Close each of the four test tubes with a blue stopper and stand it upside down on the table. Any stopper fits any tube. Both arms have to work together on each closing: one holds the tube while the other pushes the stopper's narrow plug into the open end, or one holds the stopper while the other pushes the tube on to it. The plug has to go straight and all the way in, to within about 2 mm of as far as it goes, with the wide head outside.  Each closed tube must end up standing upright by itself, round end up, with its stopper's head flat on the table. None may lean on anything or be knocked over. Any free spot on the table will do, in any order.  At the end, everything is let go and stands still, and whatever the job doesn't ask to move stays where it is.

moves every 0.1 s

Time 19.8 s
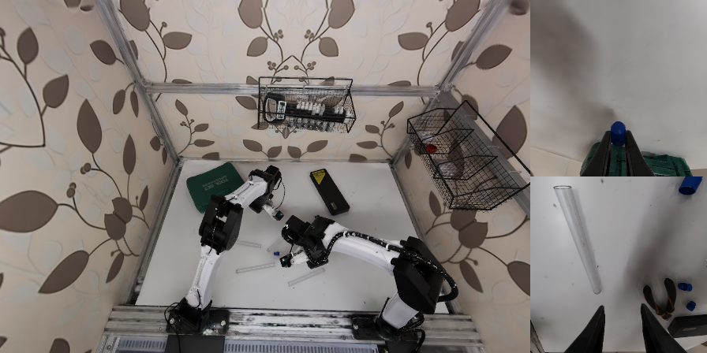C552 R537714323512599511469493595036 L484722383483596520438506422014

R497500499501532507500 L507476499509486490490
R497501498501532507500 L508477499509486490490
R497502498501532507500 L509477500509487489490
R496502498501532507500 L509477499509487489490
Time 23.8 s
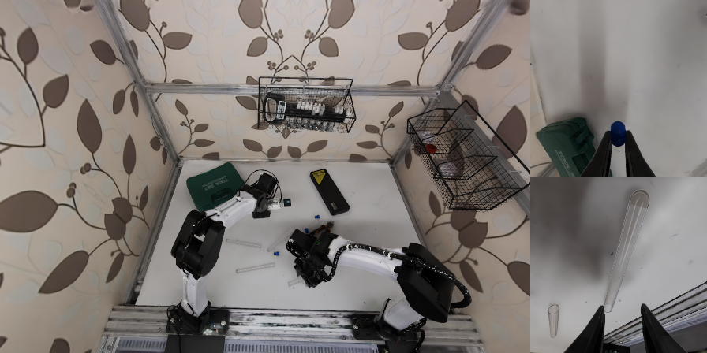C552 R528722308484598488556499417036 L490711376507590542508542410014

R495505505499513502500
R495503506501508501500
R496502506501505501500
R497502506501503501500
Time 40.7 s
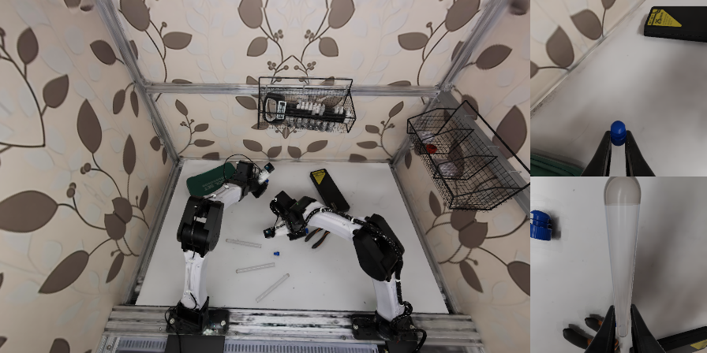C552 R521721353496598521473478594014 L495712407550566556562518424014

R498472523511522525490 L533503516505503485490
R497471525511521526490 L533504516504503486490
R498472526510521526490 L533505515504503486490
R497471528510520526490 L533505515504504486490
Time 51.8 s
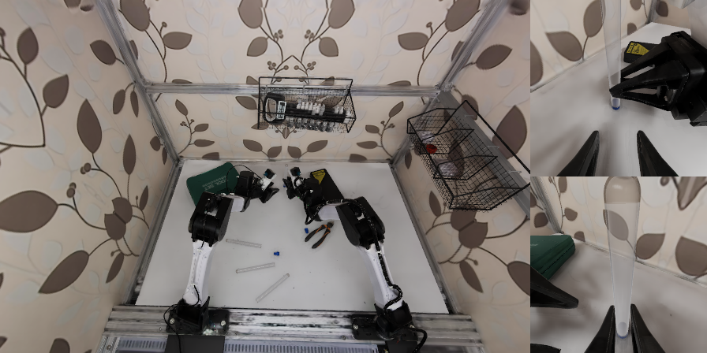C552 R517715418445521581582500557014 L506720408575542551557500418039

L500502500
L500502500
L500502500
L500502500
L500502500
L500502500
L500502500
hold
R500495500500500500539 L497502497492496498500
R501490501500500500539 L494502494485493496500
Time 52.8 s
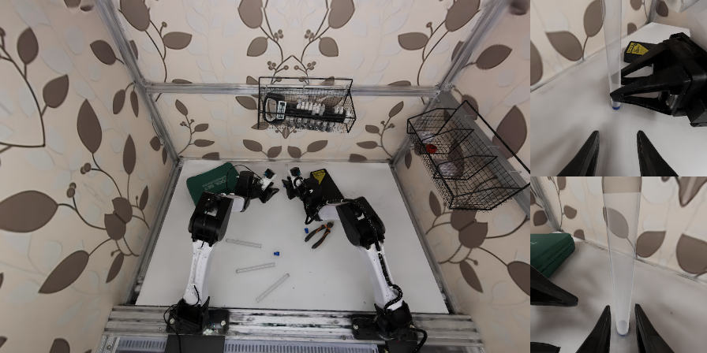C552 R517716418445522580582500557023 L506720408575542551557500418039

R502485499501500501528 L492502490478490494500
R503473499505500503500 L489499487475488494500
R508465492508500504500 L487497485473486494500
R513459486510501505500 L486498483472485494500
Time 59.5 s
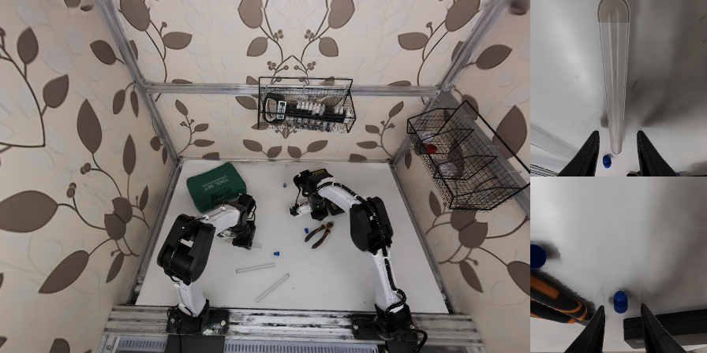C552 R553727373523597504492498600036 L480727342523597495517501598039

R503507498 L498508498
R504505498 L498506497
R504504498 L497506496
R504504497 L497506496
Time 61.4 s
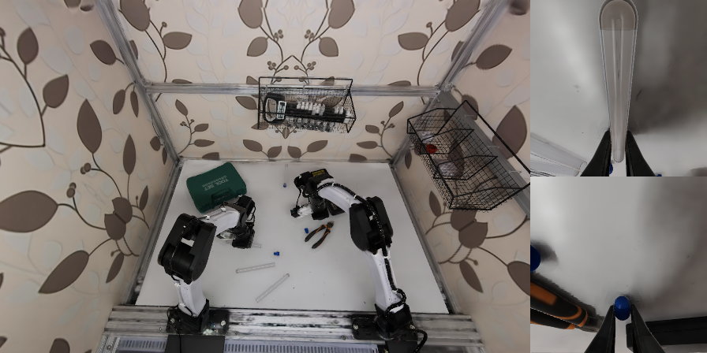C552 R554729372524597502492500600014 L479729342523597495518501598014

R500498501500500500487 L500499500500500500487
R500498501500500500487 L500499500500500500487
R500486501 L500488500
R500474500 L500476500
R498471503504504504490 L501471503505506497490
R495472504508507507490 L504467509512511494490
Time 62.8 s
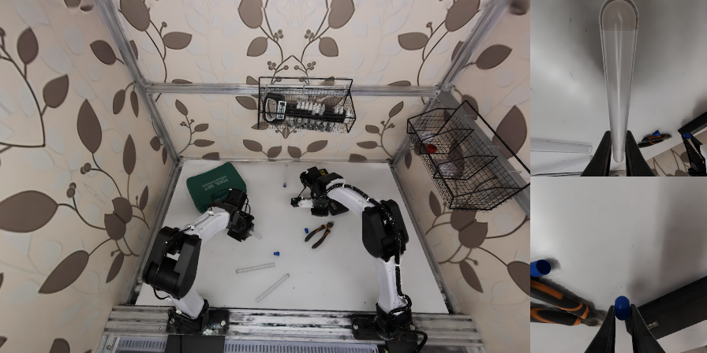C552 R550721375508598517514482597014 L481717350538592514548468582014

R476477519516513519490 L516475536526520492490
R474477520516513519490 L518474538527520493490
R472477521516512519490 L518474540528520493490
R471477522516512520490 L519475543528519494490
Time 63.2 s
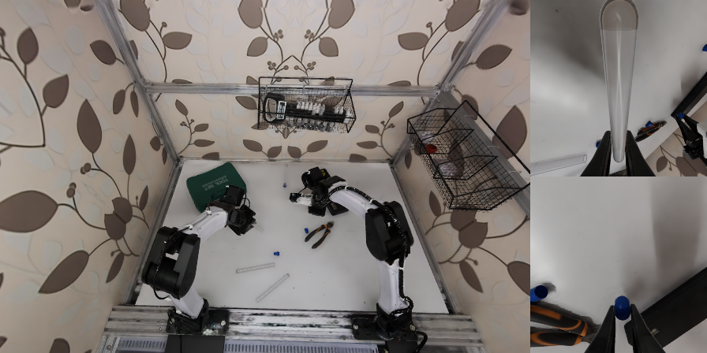C552 R547720378499597524525477594014 L484714356545587523558453567014

R471477522516512521490 L519475546529519495490
R468476523516511521490 L520475548529519495490
R466475524516511522490 L521473550531519496490
R464475524516510522490 L521472550532518496490
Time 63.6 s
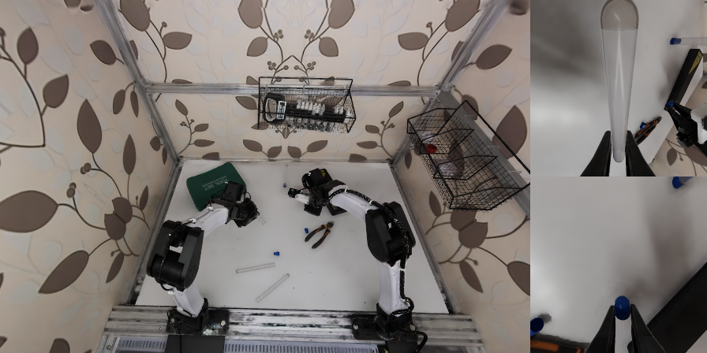C552 R541721383489593535540472588014 L487712367552579533566439543014

R463475524515510523490 L522471550532518496490
R463474524515509524490 L522471549533518497490
R462474525515509524490 L522470550533517497490
R462476524515508524490 L521470548534517498490
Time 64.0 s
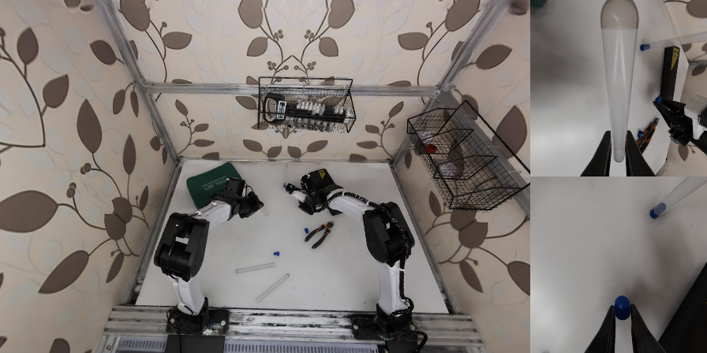C552 R535721387479588543550472582014 L491711376558572539570432522014

R462478524514507524490 L521470548534516498490
R462481523513507525490 L521469547535516498490
R463485523512507525490 L521469545536515499490
R464490522511506525490 L522468543536515499490
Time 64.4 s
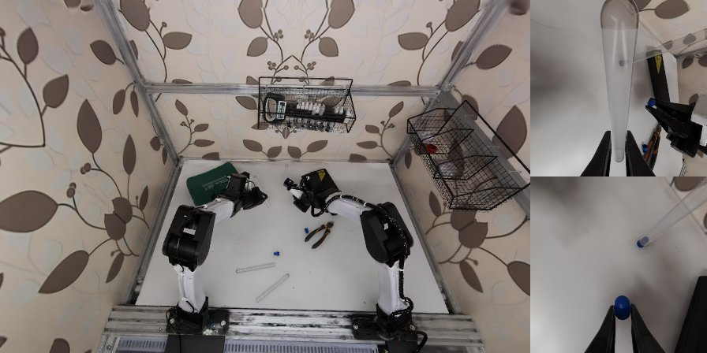C552 R527719392467577554562475574014 L495711388564561547572431493014

R465495520510505524490 L521468541536515500490
R466496518510504525490 L522468540537514500490
R467494518510504525490 L521469537537514501490
R467493517510503526490 L521470535537513501490
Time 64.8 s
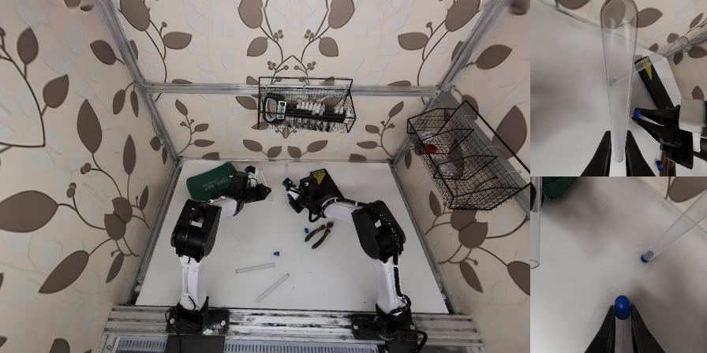C552 R522723396458569559569481570014 L499710396568552553571436472014

R469493516510503526490 L522471532538513501490
R471494514510502526490 L522472529538513501490
R474495512510501525490 L521473524537512501490
R476494511510500523490 L520473520534510501490
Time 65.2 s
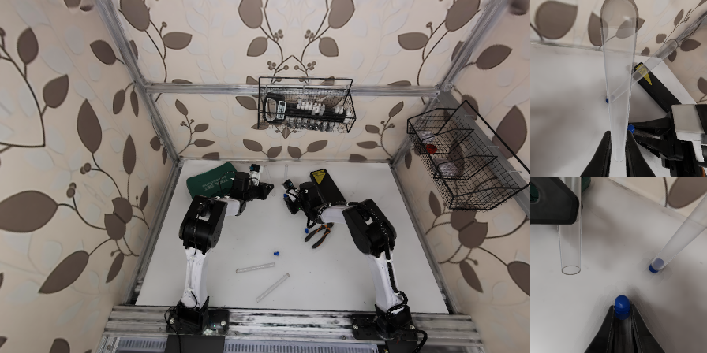C552 R517727399449558564574491567014 L502712403571541557569448451014

R479491509509500521490 L519472517531509501490
R484490506507500516490 L516470514526507499490
R487492504505499512490 L516471511522506499490
R489495503504499509490 L517474509519506498490
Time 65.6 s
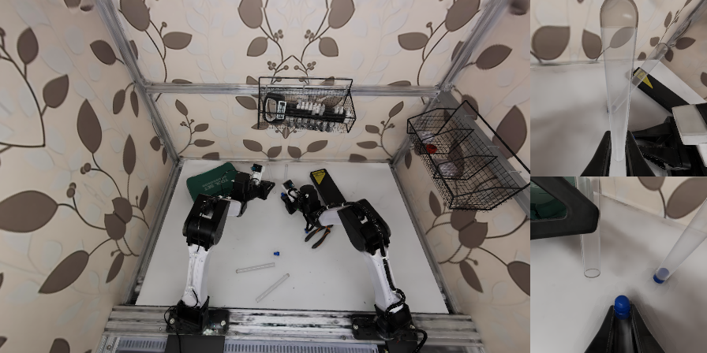C552 R514728401443547567575497566014 L503712406573533560568459439014

R489498503504499508490 L519478509517505498490
R490500503503500507490 L519481509516505498490
R491502503502500506490 L518482508514505498490
R492502502501500505490 L515479507513504498490
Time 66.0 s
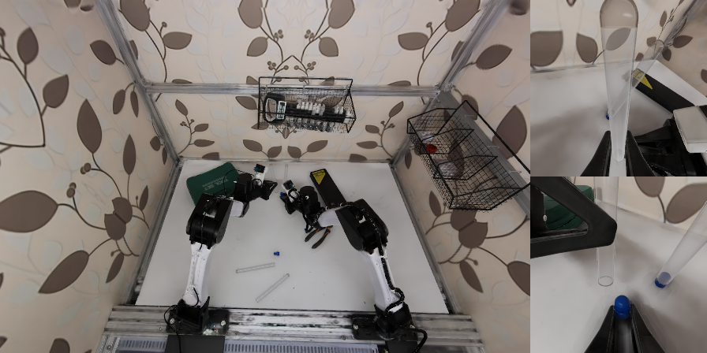C552 R513728402441543569575498566014 L506713408574530560567463436014

R493502501501499504490 L512477506512503498490
R493502500500499503490 L511477505512503497490
R494502500500499503490 L511477505511503497490
R494502500499500503490 L510478505511503497490
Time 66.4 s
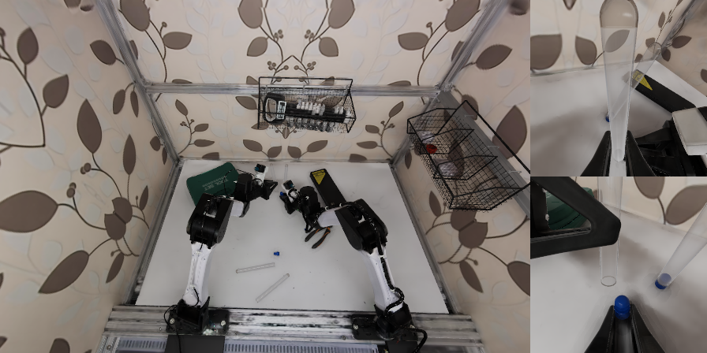C552 R513728402441542569575498566014 L506712408574529560567464435014

R494502499499500503490 L510479505510503497490
R495502499 L509481504509502498490
R495502498 L507486502506502498490
R496502498 L504493500504501499490
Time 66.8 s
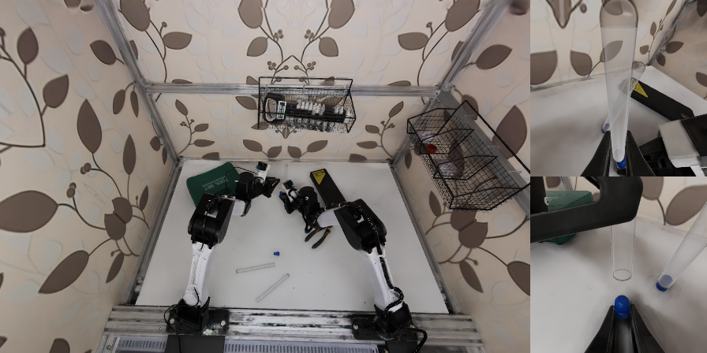C552 R512728403440540569575500566014 L509707409576523561565468431014

R497502498 L501497500
R498502498
R499502498 L499502500
R499502498 L499503500
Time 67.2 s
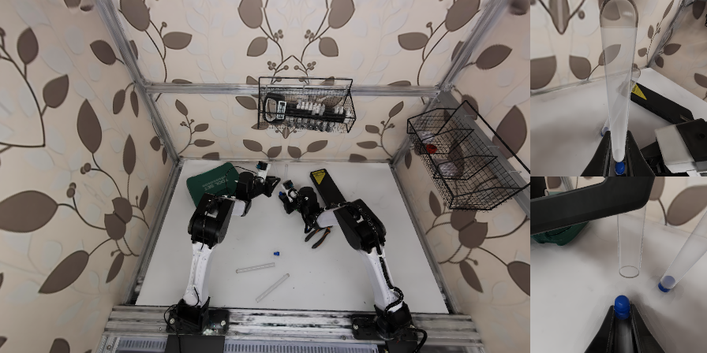C552 R511728402439540569575500566014 L509706409577521561564469430014

L499503500
L499503500
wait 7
R500501500 L500506496
R500500500 L501510494
L501513492
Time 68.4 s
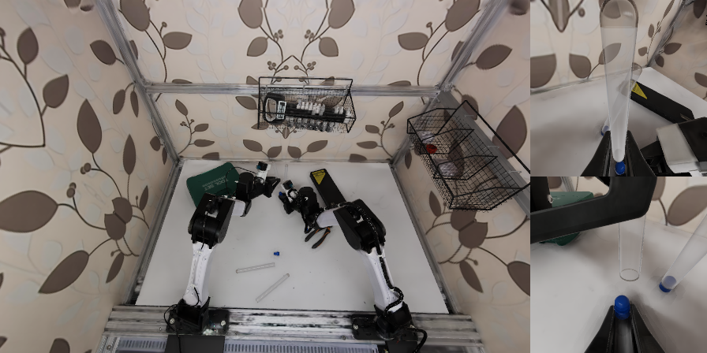C552 R511728402439540569575500566014 L509707409576522561564469430014

L501514492
L501513493
L501510495
L501506496
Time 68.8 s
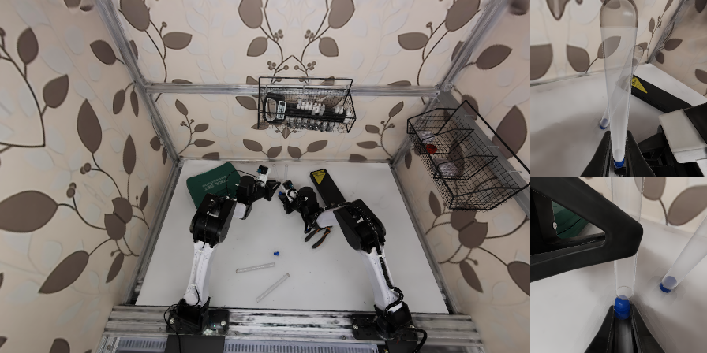C552 R511728402439540569575500566014 L510711407577523560564468430014

L501507496
L501507496
L500507496
L499506497
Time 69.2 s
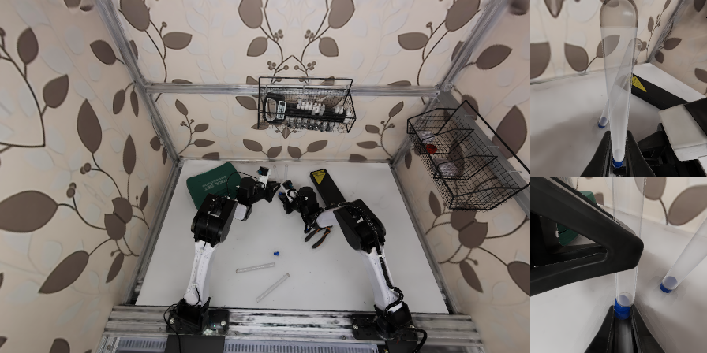C552 R511728402439540569575500566014 L510712407577522560564469430014

L499504497
L499504497
L499504497
L499504497
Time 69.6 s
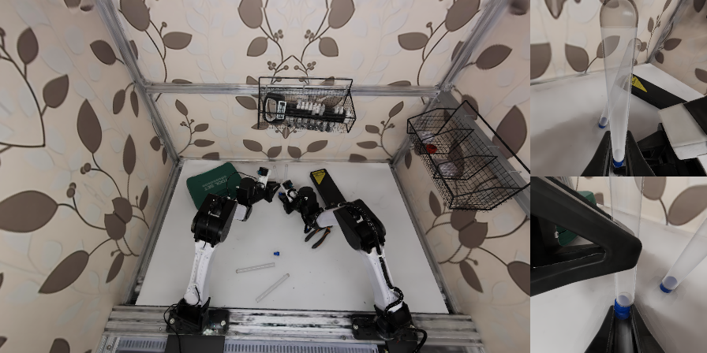C552 R511728402439540569575500566014 L510712407577521560564469430014

L499504498
L500504498
L500504498
L500504499
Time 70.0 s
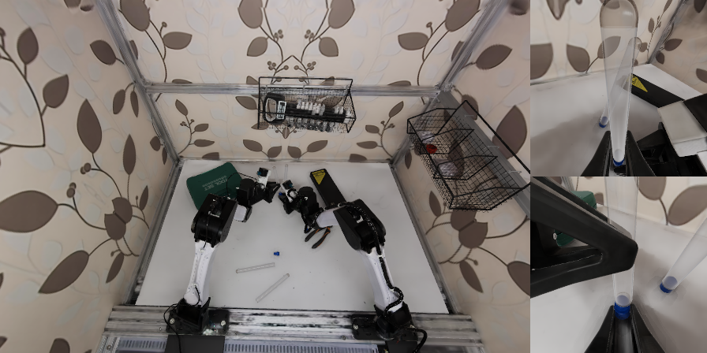C552 R511728402439540569575500566014 L510713406576521561564469430014

L500503499
L501503499
L500503499
L500503499
L501503499
L500503499
L500503499
L500502499
L500502499
L500503499
L501505498
L502508498
L502508497
L502509497
L502505499
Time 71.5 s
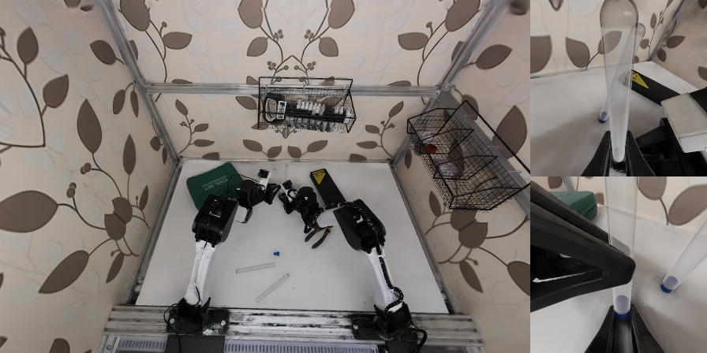C552 R511728402439540568575500566014 L510715406576523561565468431014

L501503499
L501503499
L501503499
L501503499
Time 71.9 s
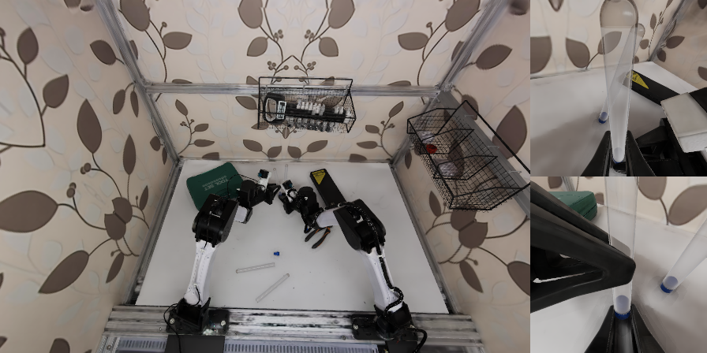C552 R511728402439540568575500566014 L510715406576523561565469431014

L501503499
L501503499
L501503499
L501503499
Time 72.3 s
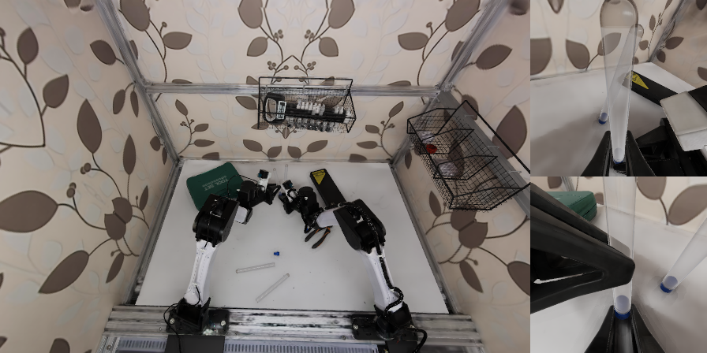C552 R511728402439540568575500566014 L510715406576521561565469430014

L501503499
L501502499
L501503499
L501503499
L501502499
L502507498
L503512497
R501499500500499500527 L503511497
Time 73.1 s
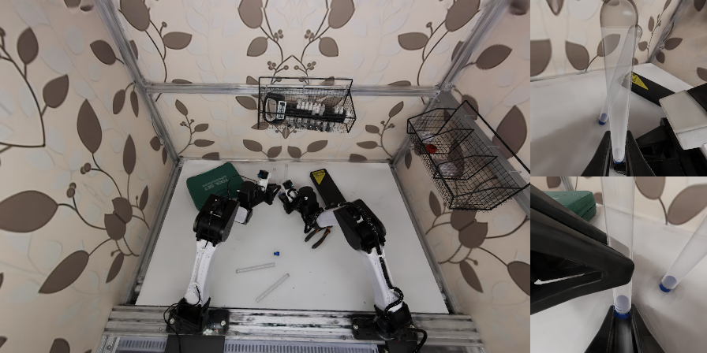C552 R511728402440541569575500566016 L510715406576520561564470430014

R500499500500499500527 L502511497
R501496497500499500521 L502509497497500501490
R505492496 L498501501
R513485489 L497501501
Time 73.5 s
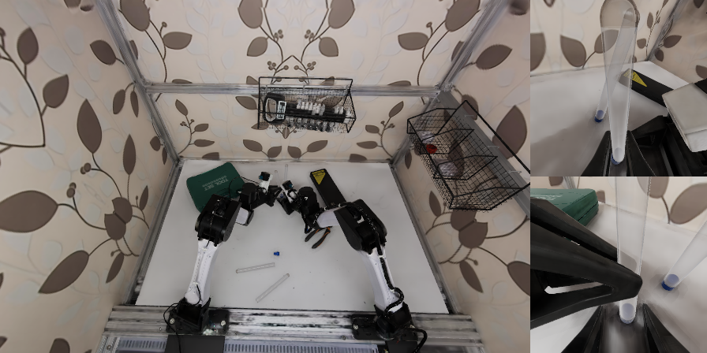C552 R511728401439542567574500567039 L512717405577520560564469429014

R519479484 L497501500499499502490
R516479489 L497501500
R513475493504500503500 L498501499502499504490
R512472497506500504500 L499500498505499507490
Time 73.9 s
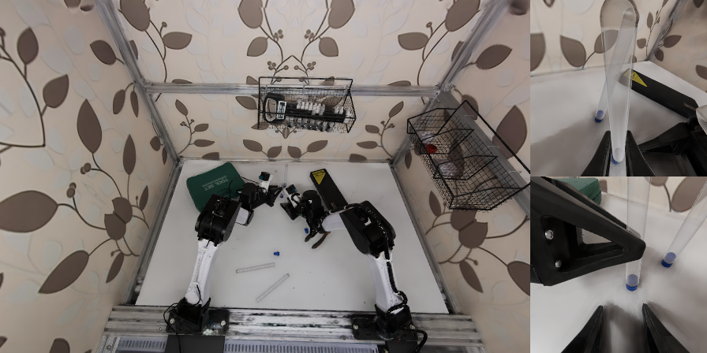C552 R516728393440547565574502567039 L512717405577520560564470429014

R514469496507500504500 L500500497506499508490
R511468499508501505500 L499500497506499508490
R508466503509501505500 L499500497506498509490
R505465506510500506500 L499499497506498509490
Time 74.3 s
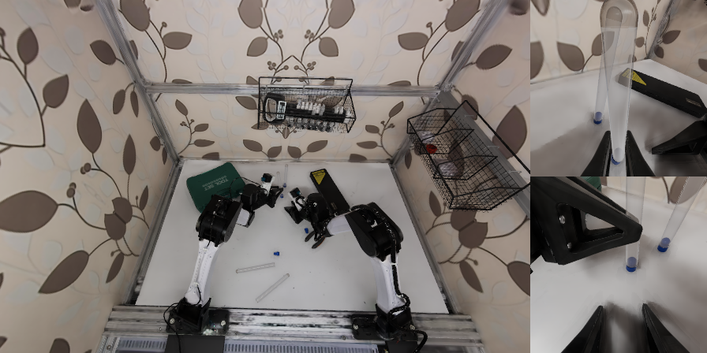C552 R520728389441550564574502567039 L513717404577520561564478427014

R505464507510500506500 L499499497506498509490
R504463508511500506500 L499499497506498509490
R502463510511500506500 L499499497505498507490
R499463512512500506500 L500499496507498510490
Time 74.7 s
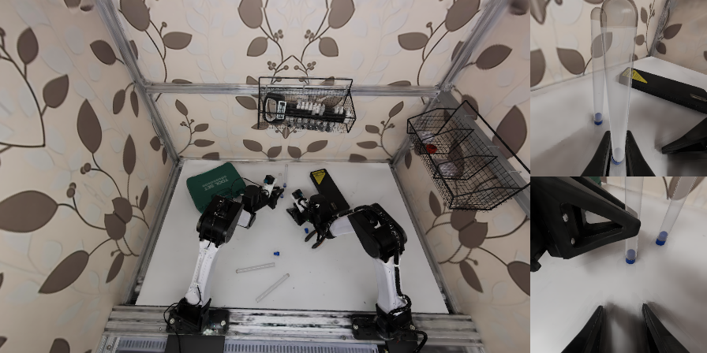C552 R522728386441551563574503567039 L513717403575520563566487426014

R498463514512500507500 L501499495509499512490
R498463515512500507500 L500500496507499510490
R498463515512500507500 L499500497504499507490
R498463515512500507500 L498499498502499505490
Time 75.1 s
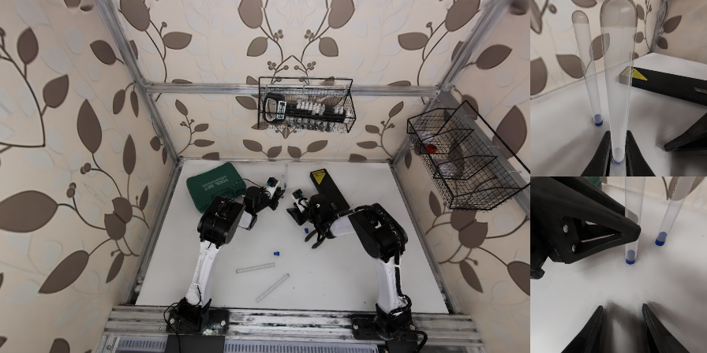C552 R522726386441550563574503567039 L514717402573520565567498425014

R497465514512500506500 L497499498500499504490
R496471512510500505500 L497499499499499503490
R496480508508500504500 L497499499499499503490
R497488506505500502500 L497499499
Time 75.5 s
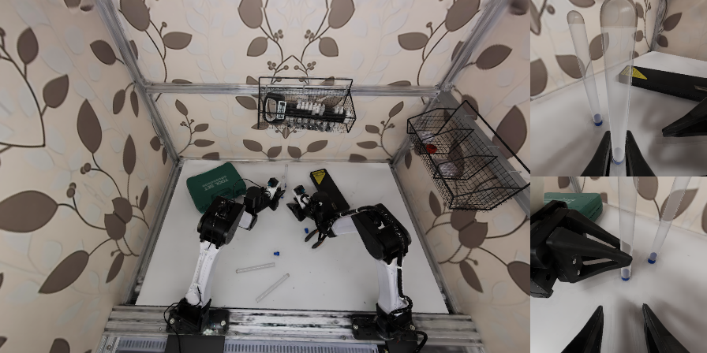C552 R522720389439543567574501567039 L514717402573521565567500425014

R498493504503500501500 L497499500
R499497503 L497499501
R499498502 L497499502
R499499502 L497499502
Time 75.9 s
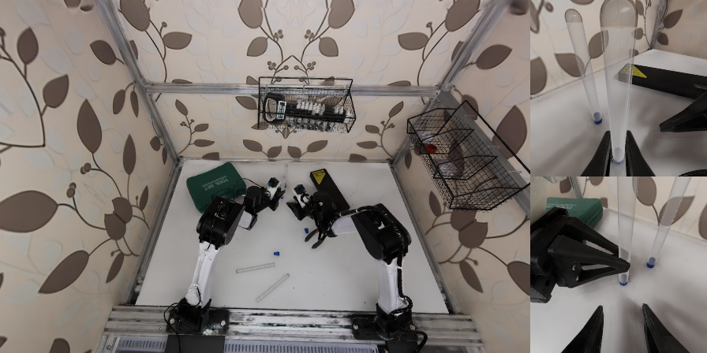C552 R521719389439541568574500567039 L514717401573523565566500425014

L497499502
L498499501
hold
R500502500
R500502500
R500502499
R500503499
R501503499
R501503499 L500496500500500500539
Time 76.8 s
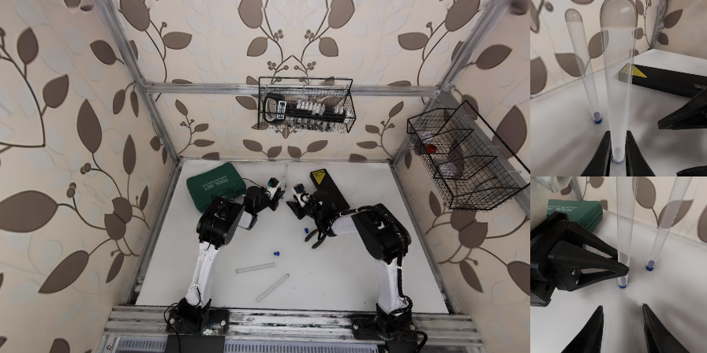C552 R521718390439540568574500567039 L514718401573524565567499425019

R501503499 L501494499500500500539
R500503499 L499490498501500499528
R501503499 L499472503508500496500
R504505492495499495500 L493462499511500495500
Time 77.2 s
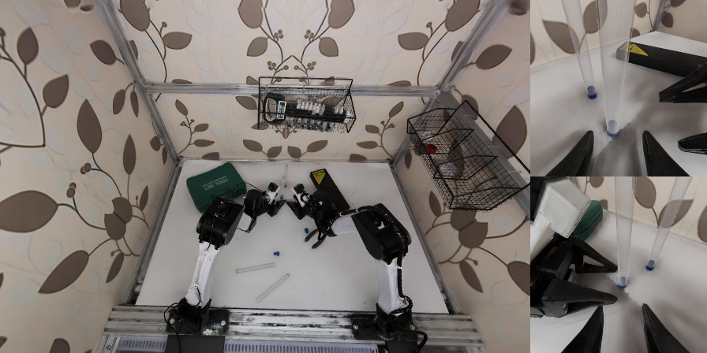C552 R521718390439540568574500567039 L512726397571534562567494426051

R507507484491497491500 L487455494513500494500
R508505476488495487500 L484455490508501496500
R508501471487494485500 L485456489502503497500
R505502468486494484500 L487459484498505499484
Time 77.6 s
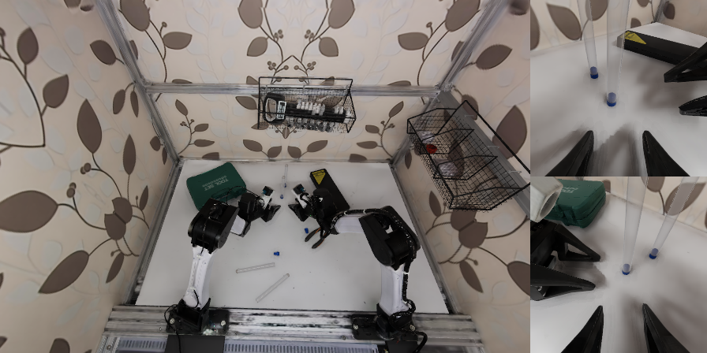C552 R524718385442553561572498570039 L505726389569542559568490427048

R504504468485494483500 L488466476494506501484
R501506473488495485500 L492473480496506501491
R500505474489495486500 L492477477495506502500
R500504473490495486500 L490477475494505502500
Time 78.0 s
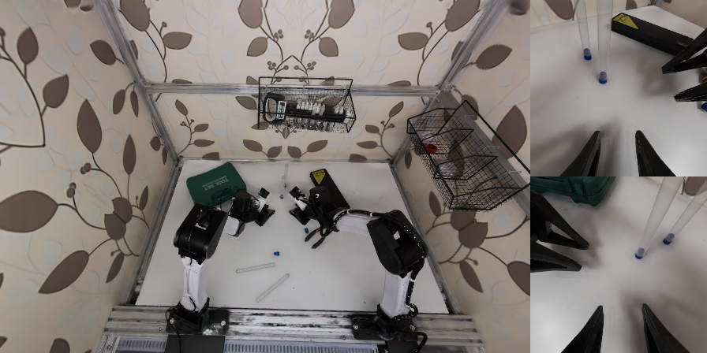C552 R523718378446566552568498574039 L500724380568552551567484427036

R500501474490495487500 L490476475495505502500
R498498474491495487500 L490472475496505502500
R498497474492495487500 L490474474496505503500
R499498473492495486500 L489478469495505504500
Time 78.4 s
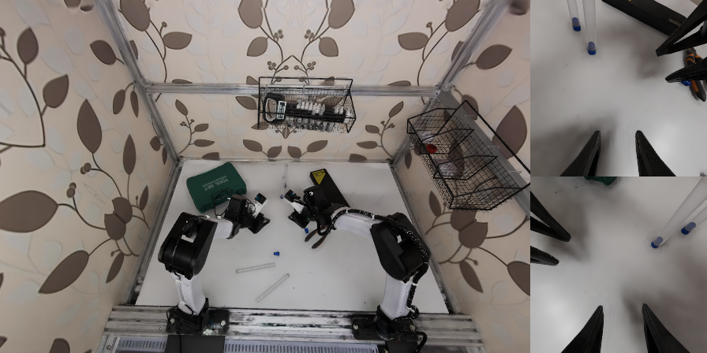C552 R521718371452577542562496578039 L494722366564566539566478428036

R499500472492495486500 L489479468495505505500
R499500472492495486500 L489480468495505505500
R499499471492494486500 L488481469496504505500
R499499471492494486500 L488483469496504506500
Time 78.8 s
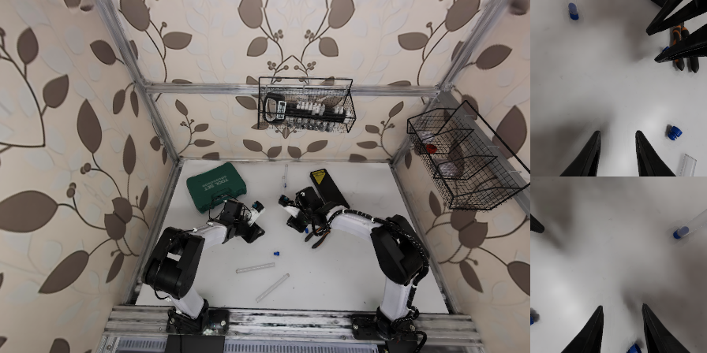C552 R519718363459585533557495582039 L488721352560575528565475428036

R499498471493494486500 L488485468497503507500
R499499471493494485500 L488486469497503507500
R500500471493494485500 L488486469497503508500
R500501472493494485500 L489487470497504508500
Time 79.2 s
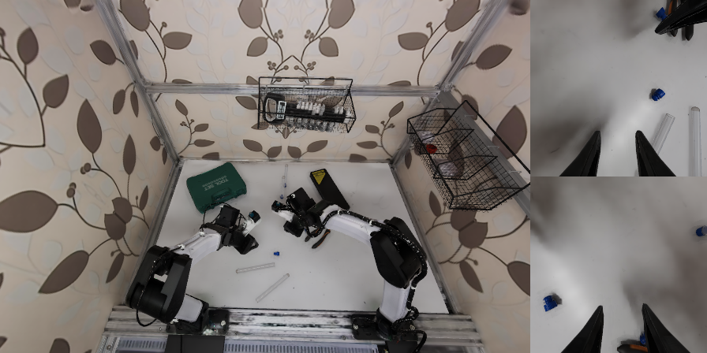C552 R516716356467591526550494586039 L482719338552584518566474430036

R501504472492495485500 L490487470498504508500
R502507472491494484500 L489489468498504509500
R503511471491494483500 L489490468498503509500
R504516471490494482500 L489490469498503509500
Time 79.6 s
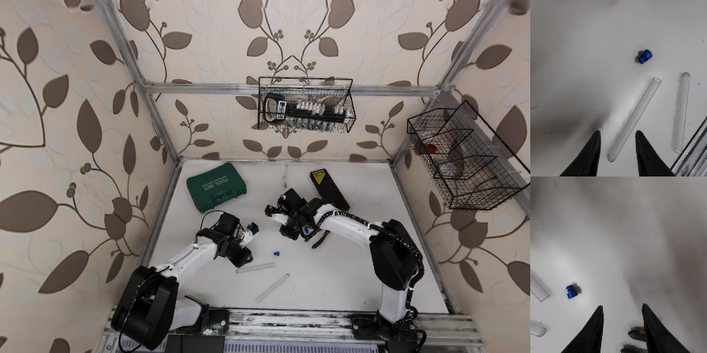C552 R513713351473594521544492589039 L477719325543590509566475429036

R505519470490494481500 L488491470498503510500
R505518472490493481500 L488491469497503511500
R505516473491493481500 L488491470497502511500
R506515474491493481500 L489492469497501512500
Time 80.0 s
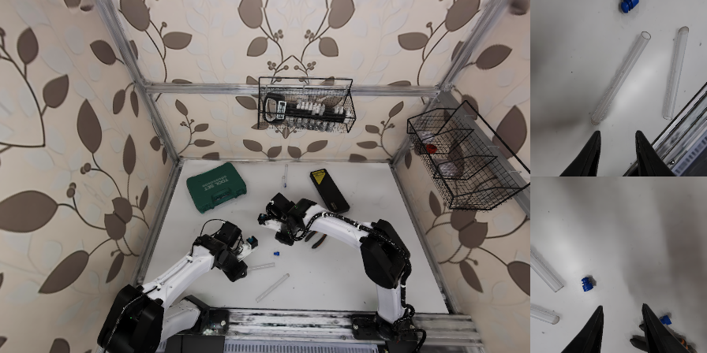C552 R510714343485598513536493593039 L471718310529596499565480426036

R506515474491492480500 L489492468497501513500
R507515476491493481500 L491493473498500512500
R507515477491492480500 L492493474498499513500
R509516478491492480500 L494494477498498513500
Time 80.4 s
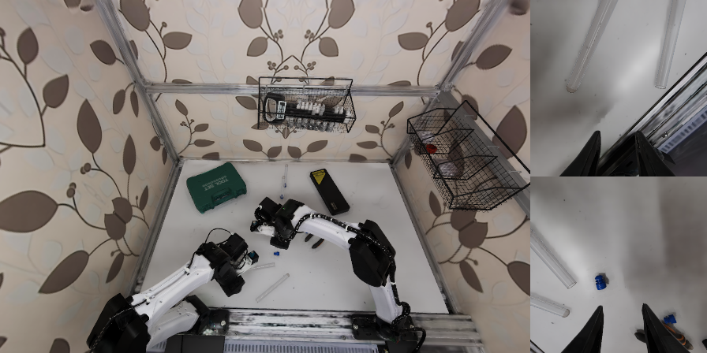C552 R508715339494599509529493596039 L467717299515599492563484424036

R509515480492493481500 L496494481499498512500
R510516482492493481500 L499493487500497511500
R511515484492493482500 L502493492502497509500
R511514486492493483500 L505493495502497508500
